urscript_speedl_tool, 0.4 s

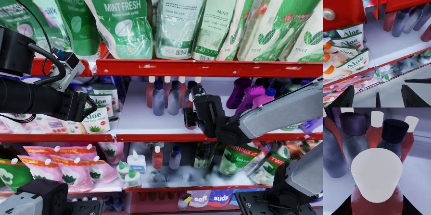R 141 386 455, -12 36 93, 98 -11 17, 60. L -211 250 303, 23 67 70, 95 -1 -31, 70. Camera 831, 2 64 77, 100 -3 0

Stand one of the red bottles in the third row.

speedl(in_tool([-0.028, -0.008, 0.074, 0.01, 0.04, 0.02]), a=5) # right
rq_move(123) # right
speedl(in_tool([0.000, 0.000, 0.000, 0.00, 0.00, 0.00]), a=5) # left
rq_move(64) # left
